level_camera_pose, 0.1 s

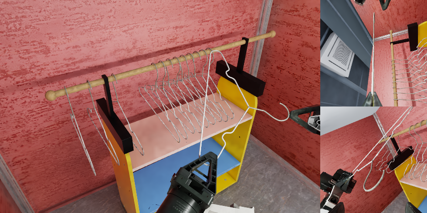R 298 323 403, -98 -18 11, 1 46 89, 70. L 82 331 300, 59 -25 77, -11 92 38, 2. Camera 952, -2 57 82, 100 3 0
R575581351402482511501546589070 L520583325559475577489592538002

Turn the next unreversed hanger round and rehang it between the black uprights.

R574581351 L520583326556475579489592537000
